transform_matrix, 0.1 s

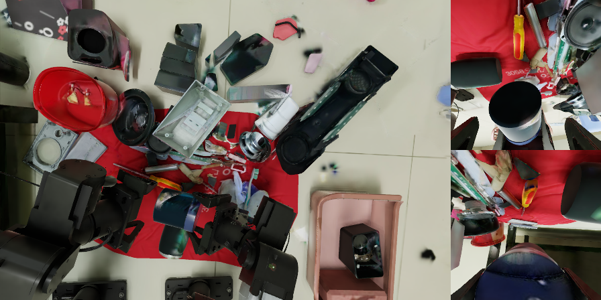R 287 -143 154, 25 74 -63, -97 23 -11, 77. L 318 -47 195, -4 -44 -90, 94 -32 11, 92. Camera 464 -167 693, -7 -9 -99, 1 -100 9
right matrix: -0.069 -0.966 0.247 0.287 -0.634 0.234 0.737 -0.143 -0.770 -0.106 -0.629 0.154; gripper: 0.077
left matrix: 0.333 0.942 -0.042 0.318 0.839 -0.317 -0.442 -0.047 -0.429 0.112 -0.896 0.195; gripper: 0.092

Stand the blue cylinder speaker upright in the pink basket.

right matrix: 0.093 -0.952 0.293 0.291 -0.802 0.102 0.588 -0.218 -0.590 -0.290 -0.754 0.171; gripper: 0.055
left matrix: 0.637 0.766 0.086 0.305 0.749 -0.589 -0.303 0.004 -0.181 0.257 -0.949 0.223
